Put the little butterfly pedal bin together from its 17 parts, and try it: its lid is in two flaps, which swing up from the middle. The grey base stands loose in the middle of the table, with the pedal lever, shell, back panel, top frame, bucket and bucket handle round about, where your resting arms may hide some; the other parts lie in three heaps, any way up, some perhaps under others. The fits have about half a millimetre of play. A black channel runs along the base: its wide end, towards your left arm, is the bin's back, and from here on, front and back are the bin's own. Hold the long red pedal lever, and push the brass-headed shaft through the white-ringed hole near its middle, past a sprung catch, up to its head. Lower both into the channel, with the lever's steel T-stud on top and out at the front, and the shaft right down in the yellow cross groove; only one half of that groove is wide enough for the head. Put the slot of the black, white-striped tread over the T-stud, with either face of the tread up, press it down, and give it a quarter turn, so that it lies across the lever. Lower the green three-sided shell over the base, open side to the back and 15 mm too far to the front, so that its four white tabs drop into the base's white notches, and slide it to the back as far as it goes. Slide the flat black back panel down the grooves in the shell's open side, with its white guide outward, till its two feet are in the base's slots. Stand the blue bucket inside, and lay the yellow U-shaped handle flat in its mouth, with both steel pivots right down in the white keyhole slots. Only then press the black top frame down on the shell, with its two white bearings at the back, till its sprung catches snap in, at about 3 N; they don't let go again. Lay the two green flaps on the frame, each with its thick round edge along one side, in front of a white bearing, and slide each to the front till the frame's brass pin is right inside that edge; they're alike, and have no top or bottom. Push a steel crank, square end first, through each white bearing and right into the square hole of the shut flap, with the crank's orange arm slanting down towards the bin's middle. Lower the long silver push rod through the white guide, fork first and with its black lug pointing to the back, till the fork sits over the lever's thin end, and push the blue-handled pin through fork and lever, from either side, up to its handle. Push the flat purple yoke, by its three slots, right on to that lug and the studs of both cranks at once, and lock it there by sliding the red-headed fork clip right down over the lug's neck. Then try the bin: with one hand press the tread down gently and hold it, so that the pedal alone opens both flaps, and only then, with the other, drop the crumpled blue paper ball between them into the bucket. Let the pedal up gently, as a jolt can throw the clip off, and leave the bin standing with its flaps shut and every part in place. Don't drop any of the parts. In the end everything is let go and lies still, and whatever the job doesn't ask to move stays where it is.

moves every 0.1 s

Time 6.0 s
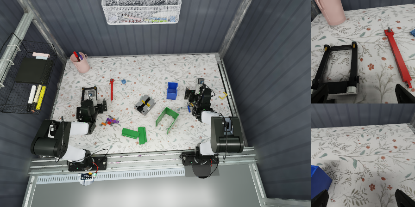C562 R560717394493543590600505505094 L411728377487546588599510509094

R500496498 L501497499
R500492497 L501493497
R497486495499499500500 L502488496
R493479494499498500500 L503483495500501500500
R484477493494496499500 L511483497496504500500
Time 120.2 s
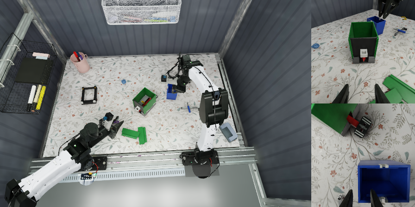C562 R527716386463593504512500599026 L456709337560535572577500436037

R500501496
hold
hold
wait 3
R498504501
R496508501
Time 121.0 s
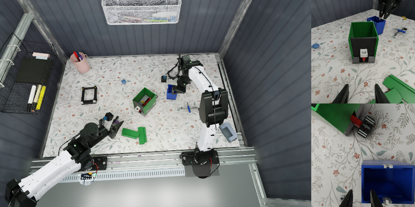C562 R527717385463593502511502599026 L456709337560535572577500436037

R496512501
R496515502
R497511503
R496509504
R496508504
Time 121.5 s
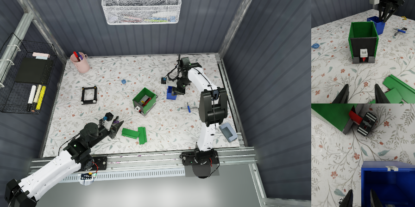C562 R527721385463593502511503599026 L456709337560535572577500436037

R496510503
R496509502
R495509502
R495508502
R495506502
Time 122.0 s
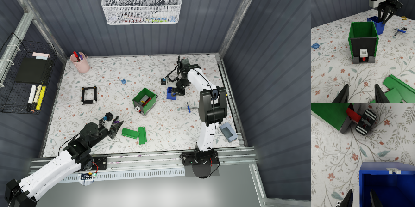C562 R526723386463593502511502599026 L456709337560535572577500436037

R495505502
R495503502
R496502501
R496502500
R496502500
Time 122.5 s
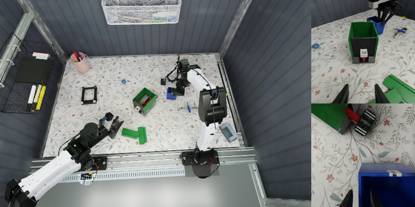C562 R526724386463593502511502599026 L456709337560535572577500436037

R497502500
R498501501
hold
hold
hold
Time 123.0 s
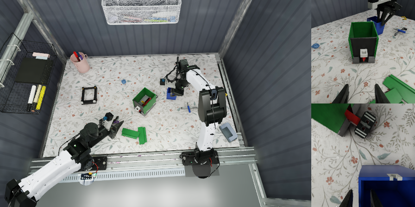C562 R525724386462593503512502599026 L456709337560535572577500436037

hold
hold
R501500500499500499474
R501500500499500499474
R501500500499500499491
hold
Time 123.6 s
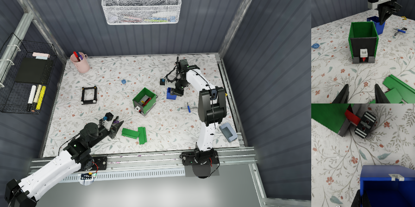C562 R525724386463593503512502599004 L456709337560535572577500436037

hold
hold
R501491500
R501481500
R499471499
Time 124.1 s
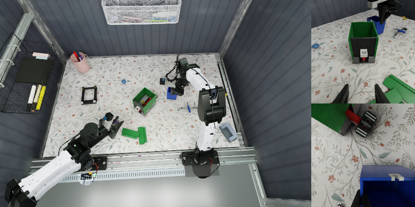C562 R525722386464593501512504599004 L456709337560535572577500436037

R497462498502501501497
R489455490501504500497
R483449482501507499496
R477439473502510498496
R475432469503513498496
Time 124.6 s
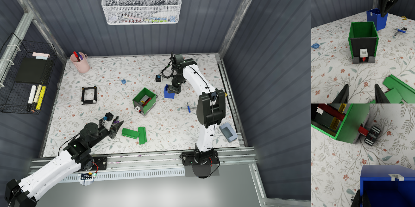C562 R519710381467595500516505599004 L456709337560535572577500436037

R475433467503517498496
R476438466503520498496
R473449471503522499496
R470456477503524500496
R466465488504523502496
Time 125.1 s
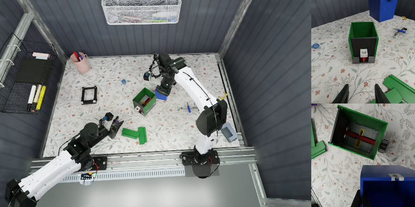C562 R505692368473596508534502594004 L456709337560535572577500436037

R464472497505523503496
R470481503504519504496
R468490507504518504496
R467495509503517504496
R464493509505515505496
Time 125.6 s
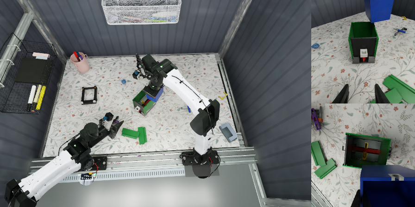C562 R492690366475596513551501586004 L456709337560535572577500436037

R470489510506512506496
R475489510506511507496
R479488511507510507496
R478490511507508507496
R478490510507506507496
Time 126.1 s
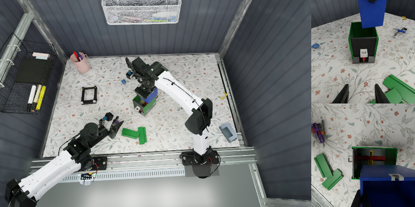C562 R483691365476596516559501581004 L456709337560535572577500436037

R482489510507505507496
R487490511506504506496
R490492511506503506496
R491495510506502506496
R492498509506502505496
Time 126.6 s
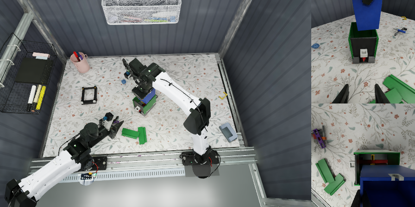C562 R481692366475595518562502579004 L456709337560535572577500436037

R493500508506501505496
R494495507506501505496
R494490508506501506496
R494485508507501506496
R495485507506501506496
